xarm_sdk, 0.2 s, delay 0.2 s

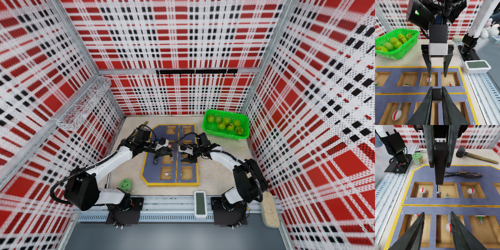R 241 -33 144, -1 84 -54, 100 1 0, 45. L 244 40 208, -1 -91 -41, -100 1 0, 16. Camera -123 -76 892, 65 1 -76, 0 -100 -1
right.set_servo_cartesian([240.8, -33.3, 144.5, -179.8, -57.4, 90.5])
right.set_gripper_position(413)
left.set_servo_cartesian([244.0, 40.3, 208.5, -179.7, -65.9, -90.7])
left.set_gripper_position(143)

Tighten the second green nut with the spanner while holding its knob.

right.set_servo_cartesian([281.5, -83.3, 69.9, -181.0, -47.6, 91.6])
right.set_gripper_position(420)
left.set_servo_cartesian([288.5, 84.5, 159.9, -177.1, -67.0, -92.8])
left.set_gripper_position(0)
